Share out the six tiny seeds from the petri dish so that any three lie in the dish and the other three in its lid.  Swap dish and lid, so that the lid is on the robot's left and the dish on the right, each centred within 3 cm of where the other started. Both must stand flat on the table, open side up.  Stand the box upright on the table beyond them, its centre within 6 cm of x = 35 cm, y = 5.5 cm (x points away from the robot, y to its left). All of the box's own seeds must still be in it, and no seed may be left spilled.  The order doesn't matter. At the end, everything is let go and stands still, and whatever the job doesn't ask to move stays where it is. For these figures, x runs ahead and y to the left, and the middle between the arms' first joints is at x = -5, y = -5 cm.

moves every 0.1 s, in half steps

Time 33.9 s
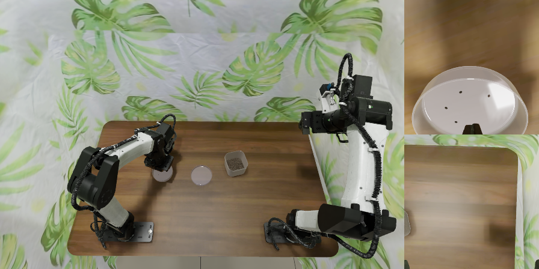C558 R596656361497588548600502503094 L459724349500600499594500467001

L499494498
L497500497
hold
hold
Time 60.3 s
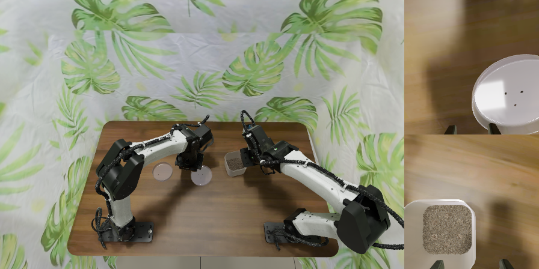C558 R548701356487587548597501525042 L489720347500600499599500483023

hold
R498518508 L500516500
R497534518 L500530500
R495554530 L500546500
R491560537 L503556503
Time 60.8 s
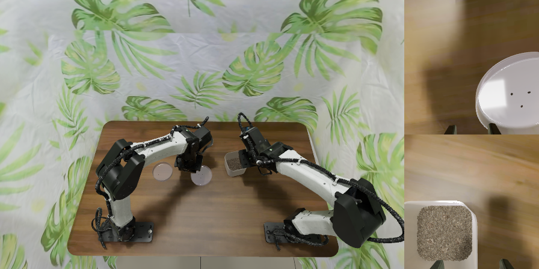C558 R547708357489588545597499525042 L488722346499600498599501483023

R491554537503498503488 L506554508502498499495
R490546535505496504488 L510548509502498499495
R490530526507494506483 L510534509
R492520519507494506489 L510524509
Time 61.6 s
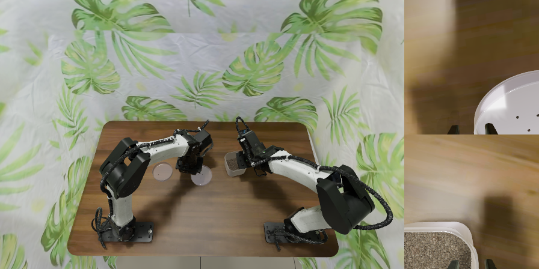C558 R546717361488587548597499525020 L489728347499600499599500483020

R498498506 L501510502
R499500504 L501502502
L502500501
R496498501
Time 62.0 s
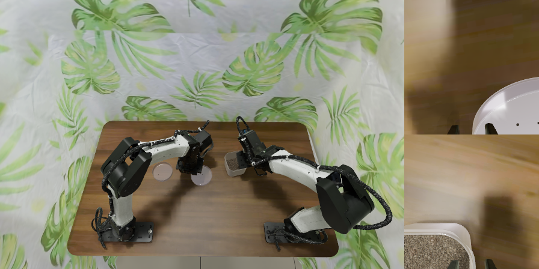C558 R547718362488587547597500525020 L489729347500600499599500483020

R496498501
R498498501
hold
hold
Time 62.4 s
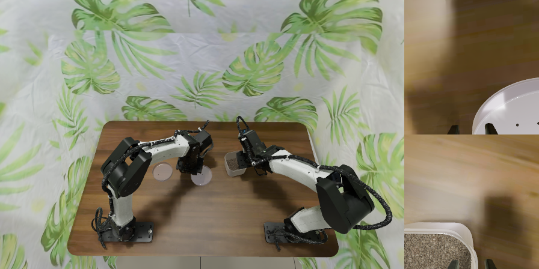C558 R546718362487587547596500526020 L489729347500600499599500484020

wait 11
R498498501502500501495 L500500500500502500495
R498498501502500501495 L498500499500502500495
R499498502500500500495 L498500499500502500495
R500498500500500500495 L500500500500500500495
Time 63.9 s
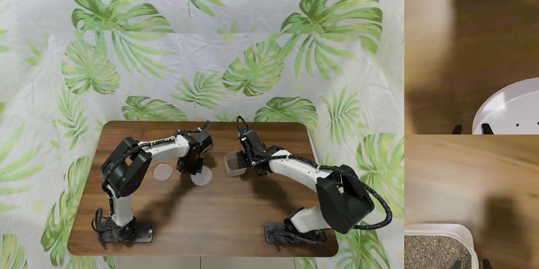C558 R546718362487587547596501526013 L489729347500600499599500484013

R500500500500500500495 L500500500500502500495
R500500500500500500495 L498500499500502500495
R500498500500500500495 L498500499500500500495
R500498500500500500495 L498500499500500500495
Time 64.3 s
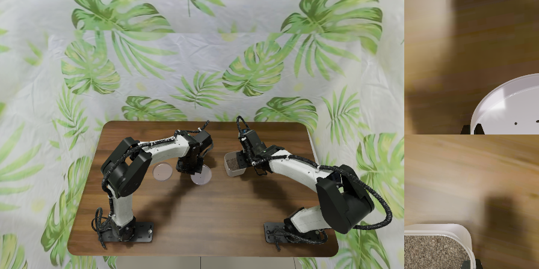C558 R546718362486587547596501526002 L489729347500600499599500484003

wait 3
R502502499501500498508 L500500500500500500508
R502490499 L500488500
R502480499 L500478500
R502470499 L500468500
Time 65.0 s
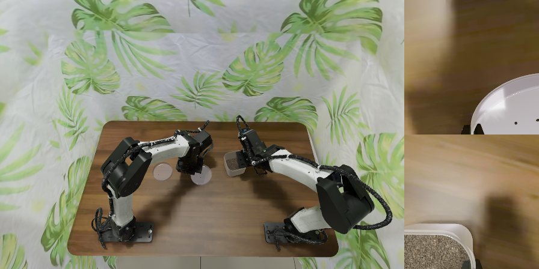C558 R546717362486587547596501527002 L489729347500600499599500484003

R502464499 L500460500
R502468499 L500460500
R502474499 L505462506
R503478497 L510464509506500495500
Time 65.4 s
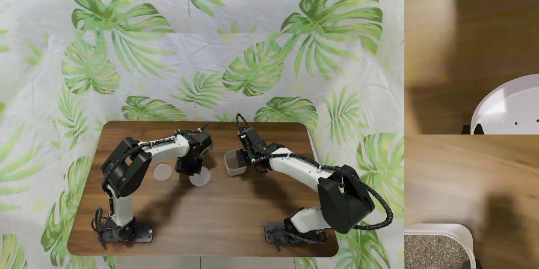C558 R546715362487588545596500527002 L488729346497600496599502484003

R502478499 L511464512506500493500
R502478501 L513464512506500493500
R499478502 L513464512506500493500
R499480502 L513466514506500493500
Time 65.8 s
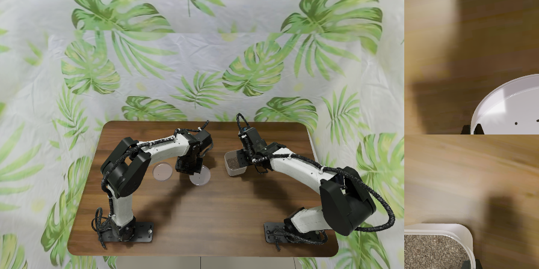C558 R546714362487588546596501527002 L488727346498600497599502484003

R499486502 L509474511506500493500
R502496501 L505488506
hold
L498504499
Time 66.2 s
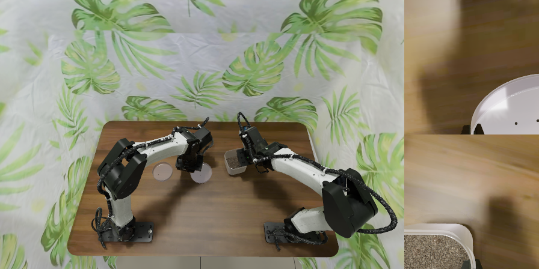C558 R546712362486587547596501527002 L489724347500600499599500484003

L498504499
L498504499
L500504500
L500504500
L500504500
L500504500
L500504500
L500504500
L500504500
L500504500
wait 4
R493490504500500500505 L496488499500500500505
R485480508 L490472499
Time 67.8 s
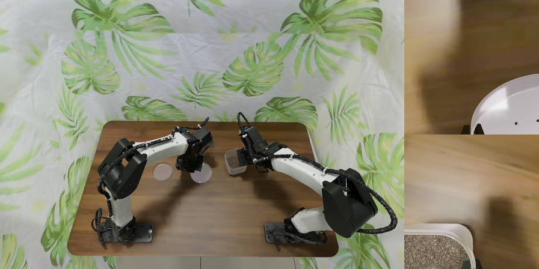C558 R546712362487587547596500526002 L489724347500600499599500483003

R455474526 L454458495
R427476541 L418444488
R399494552 L378450483
R393508554492504498500 L352470473
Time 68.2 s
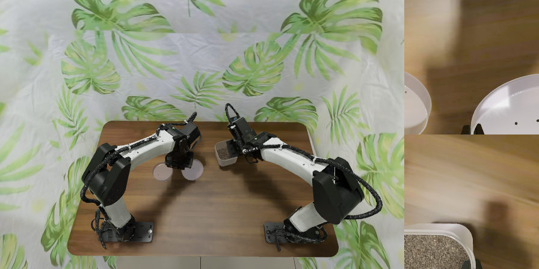C558 R533706370485586549596500529002 L477717348502600501599498486003

R392514556492508498500 L343492467494504505500
R391514558494508498500 L346502465494508505500
R393516558494508498500 L351502467497510503500
R394518556494508498500 L353500469498512501500
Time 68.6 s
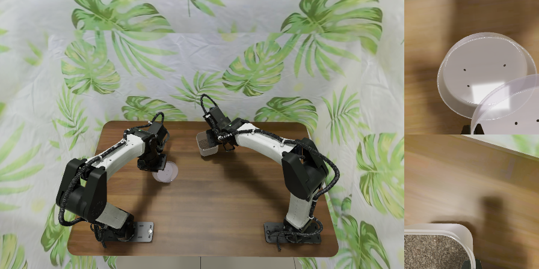C558 R514706382484585549596501530002 L451717344501600500599499489003

R394524555493508496500 L355498470498514501500
R395528553491508495500 L355500470498516501500
R411546541492508493500 L368502468498518501500
R431564530490508493500 L380502467496518501500
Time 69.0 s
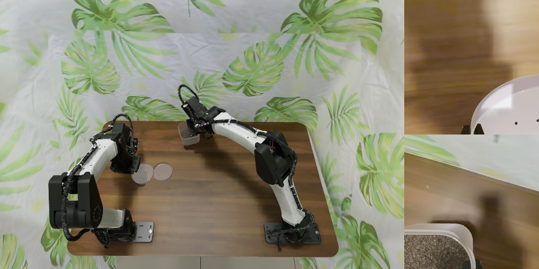C558 R495706393482584551596503529002 L427717342501600501600499491003

R469578507488508490500 L417502471496520501500
R493580496488506490500 L444502477496520501500
R507568490490506493500 L476502483496516501500
R505556491493506494500 L492502485496512501500
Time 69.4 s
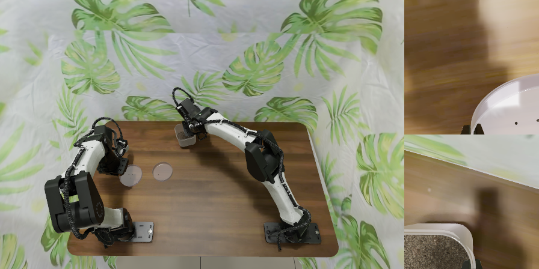C558 R492711395485586549596501528002 L418717340501600501599499485003

R505554491493506494500 L498502487496506501500
R504550493495504496500 L498502487
R502550492495504496500 L498502487
R502548492495504496500 L498502487
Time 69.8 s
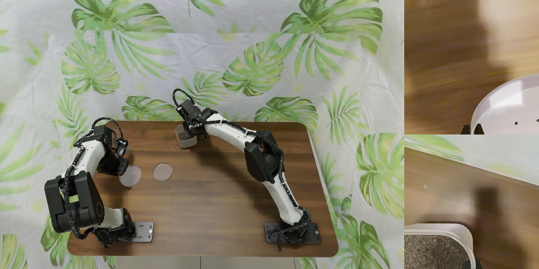C558 R492713394485586548596501528002 L417717340501600501599500483003

R500542494495504496500 L500502487
R499540496497504497500 L500502487
R502538494495504496500 L500500492
R502532494 L499498496
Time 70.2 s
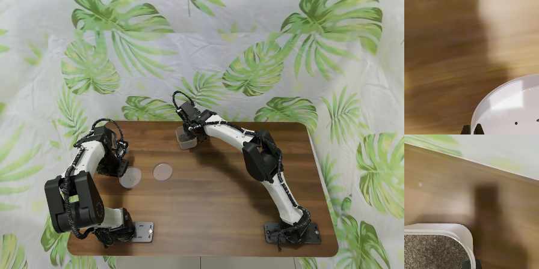C558 R492717394487587547596500526002 L418718339501600499599499483003

R499516496
R499506498
R501506496
R501504498
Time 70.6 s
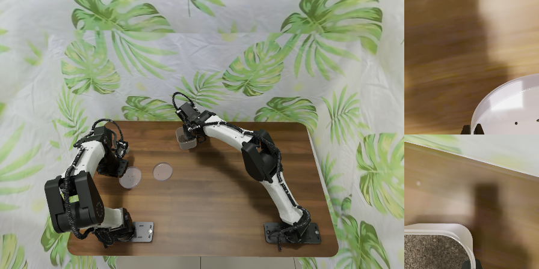C558 R492717394487587547597501525002 L417717338501600499599499483003

R501504498
R501504498
R501504498
R501504498
R501504498
R501504498
R501504498
R502504499
R503504497
R503504497
R503504497
R503504497
R503504497
R503504497500500500524
R503504497500500500524
R502500499500500500515
R499490502
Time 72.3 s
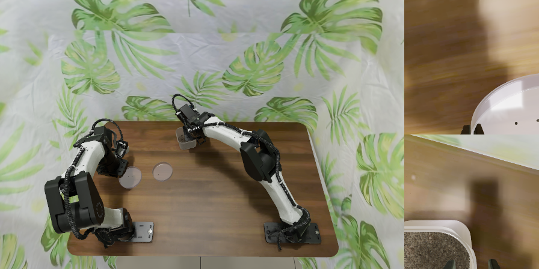C558 R492720393488588546597499526025 L417717338501600499599499483003

R499486504
R499486504
R499466502
R500448500
R498402493
R493354488
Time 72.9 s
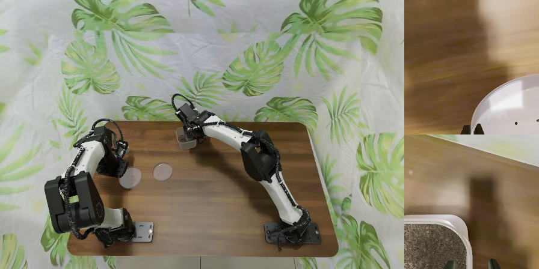C558 R493716392490589545597498526025 L417717338501600499599499483003

R463346456505480506500
R445368417501460502500
R428418375495440496500
R409442355492426498500
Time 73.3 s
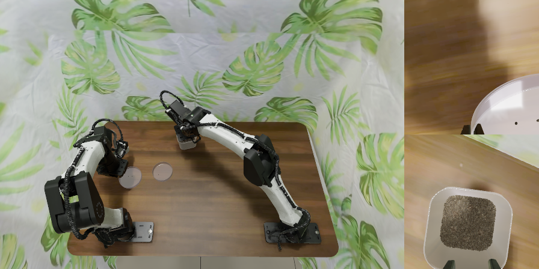C558 R483705381484589542590497543025 L417717338501600499599499483003

R402460357493418502500
R403472363493412504500
R427508395493414504505
R443538425494416507505
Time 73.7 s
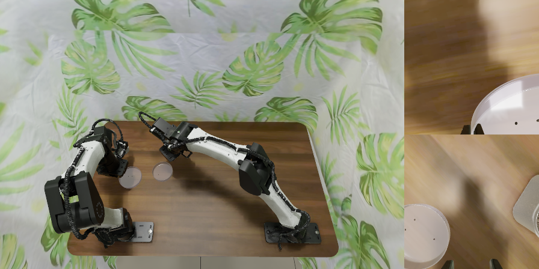C558 R470709360473593527565497576028 L417717338501600499599499483003

R464544458495434509500
R469524485498450514500
R466490501501468519500
R471476508503480520500
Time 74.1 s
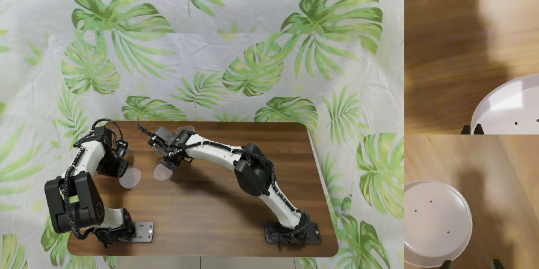C558 R468717355470593518547498588030 L417717338501600499599499483003

R479476508501488517500
R487478509500492513500
R489474509499494512500
R489472509499496512500
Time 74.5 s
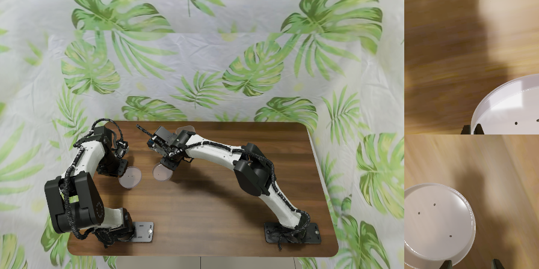C558 R467717355468593517544498590030 L417717338501600499599499483003

R489474509499498512500
R490474507501498511500
R491476504502498509500
R494478500
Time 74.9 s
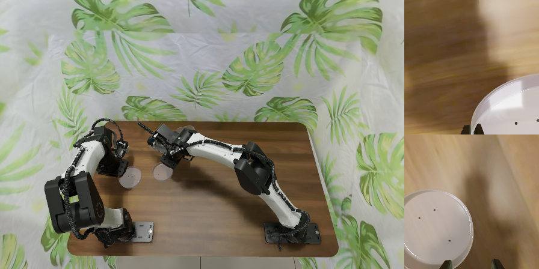C558 R466717356464592516543501590030 L417717338501600499599499483003

R496480499
R498484499
R500490500
hold
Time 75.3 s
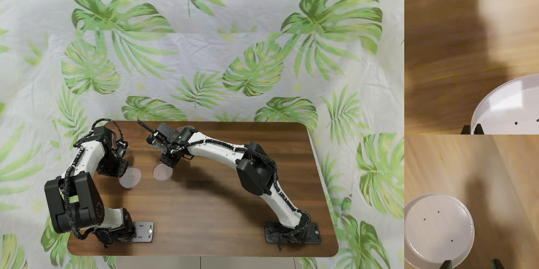C558 R466714357462591517542501591030 L417717338501600499599499483003

R502504499
R502506499
R502506499
R502506499
R502506499
R502506499
R502504499
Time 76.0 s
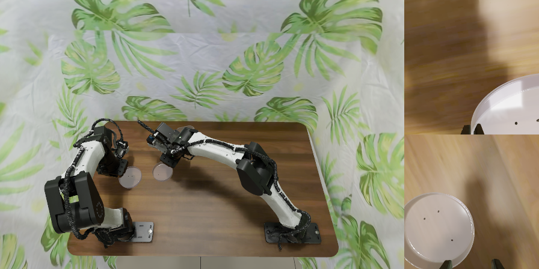C558 R466714356462591517542501591030 L417717338501600499599499483003

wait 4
R493514502
R486528506
R478548510
R471568512
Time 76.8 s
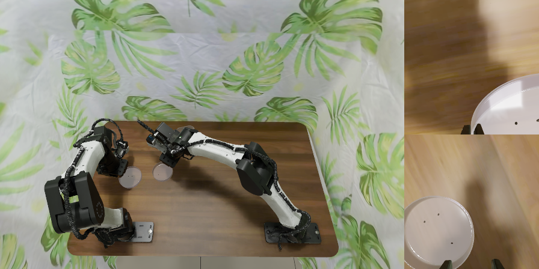C558 R465714357461590517542501591030 L417717338501600499599499483003

R472584511499500496496
R476594510497502495500
R483578508497502495490
R485560508499502498493
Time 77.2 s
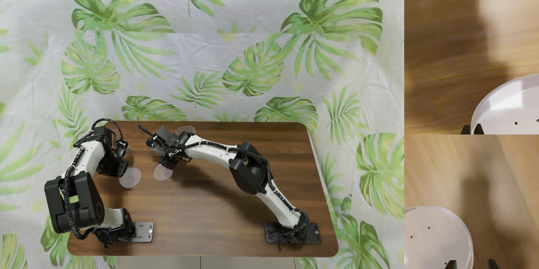C558 R463722358462591517542501591021 L417717338501600499599499483003

R488548507
R493546504
R495548503
R498548501498502493500
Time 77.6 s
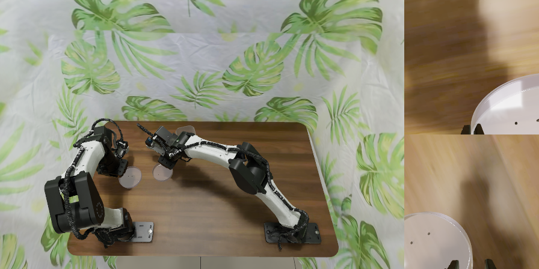C558 R462722359460590518542501591019 L417717338501600499599499483003

R498548501498502493500
R498548501498502493500
R500544500497500495500
R498524501
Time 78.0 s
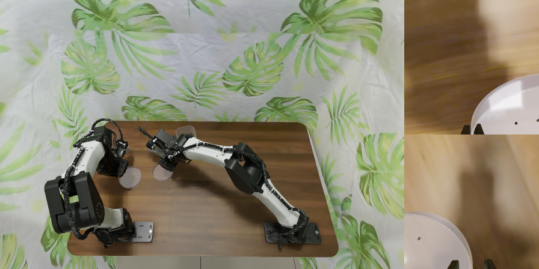C558 R462728358463592516542501591019 L417717338501600499599499483003

R495502503
R495492503
R496492501
R498494501
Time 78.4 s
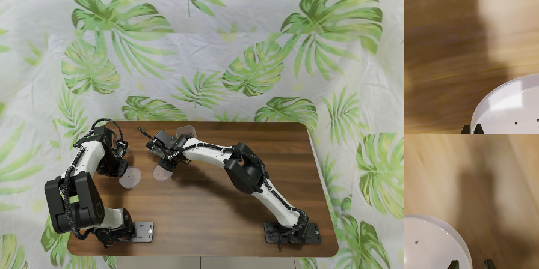C558 R462729359463591516542501591019 L417717338501600499599499483003

R498494501
R498494499
R500496500
hold
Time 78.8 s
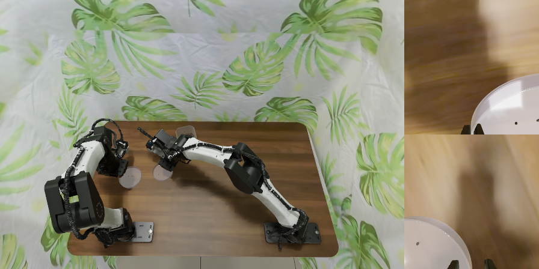C558 R462728359462591517542501591019 L417717338501600499599499483003

hold
R501498498498500499495
R502498499498500499495
R501498498500500500495
R502500499501502498495
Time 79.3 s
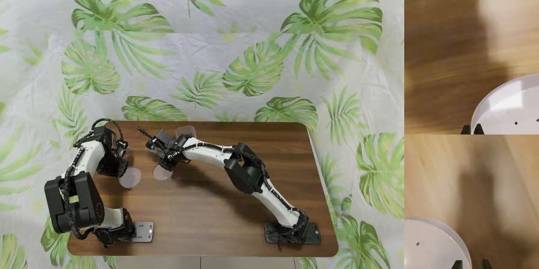C558 R462728359462591517542501591013 L417717338501600499599499483003

R502500499501500498495
R502500499499500498495
R502500499499500498495
R502500499499500498495
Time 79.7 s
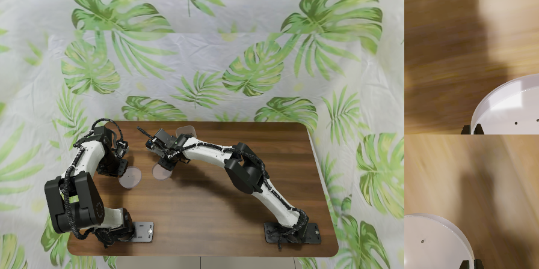C558 R461727359462591517543501590004 L417717338501600499599499483003

R503504497
R505504497
R502504499
R501494498500500500508
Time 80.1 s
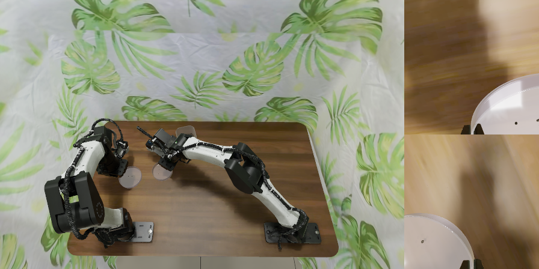C558 R462727359463591516543501590003 L417717338501600499599499483003

R500482500
R500474500
R500466500
R500474500
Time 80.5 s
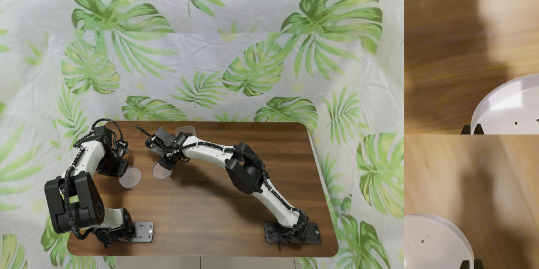C558 R462725359463591516543501590004 L417717338501600499599499483003

R502482499
R501484498
R500484500
R498482501
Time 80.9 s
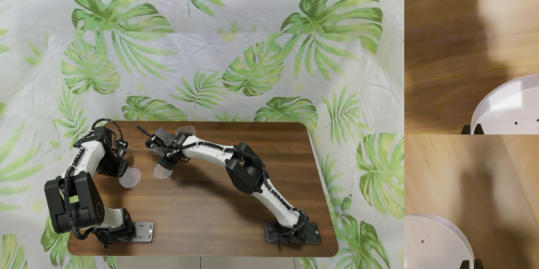C558 R462725359464592516543501590004 L417717338501600499599499483003

R498482501
R498482501
R498484501
R498484501
R498484501
R498484501
R498484501
R498486501
R498486501
R498486501
R498490501
R498496499
